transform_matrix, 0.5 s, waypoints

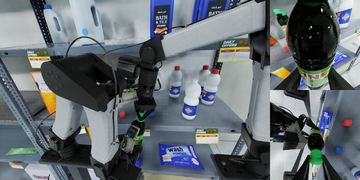R 101 47 132, 5 18 -98, 97 21 9, 31. L 99 77 4, 94 -31 -16, -34 -91 -23, 60. Camera -255 11 420, 89 13 -45, 12 -99 -5
right matrix: -0.226 0.973 0.051 0.101 0.961 0.214 0.178 0.047 0.162 0.089 -0.983 0.132; gripper: 0.031
left matrix: 0.070 -0.341 0.938 0.099 -0.268 -0.912 -0.311 0.077 0.961 -0.230 -0.155 0.004; gripper: 0.060

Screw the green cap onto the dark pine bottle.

right matrix: 0.701 0.712 0.045 0.101 0.696 -0.696 0.176 0.046 0.157 -0.093 -0.983 0.132; gripper: 0.028
left matrix: 0.060 -0.335 0.940 0.098 -0.254 -0.916 -0.310 0.077 0.965 -0.220 -0.140 0.006; gripper: 0.019
